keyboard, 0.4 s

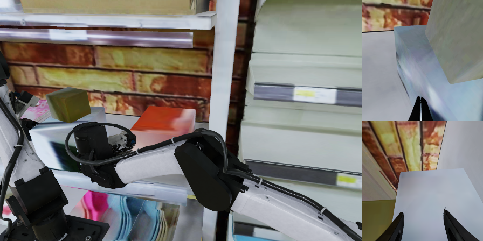R -266 356 624, -29 3 95, -1 100 -4, 51. L -418 359 639, 68 38 63, 73 -21 -65, 0. Camera 413, 0 45 89, 100 0 0

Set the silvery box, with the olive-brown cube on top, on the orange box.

R> d15 r53 s14 q8 x1 L> d27 r54 w1 k2 l5
